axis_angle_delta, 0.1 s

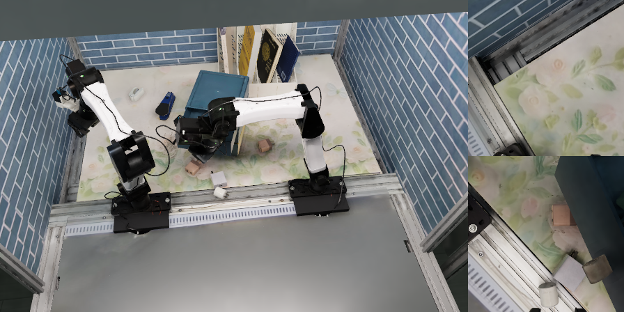R 41 86 228, 39 25 -88, 72 -68 13, 23. L 151 439 259, 15 38 -91, 85 -52 -8, 57. Camera -696 67 1150, 61 -7 -79, -11 -99 0

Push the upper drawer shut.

right position: 1.4 0.1 -0.5; rotation: 0.51 -0.79 0.34 7.3; gripper: 2.0
left position: 0.0 0.0 0.0; gripper: 5.7
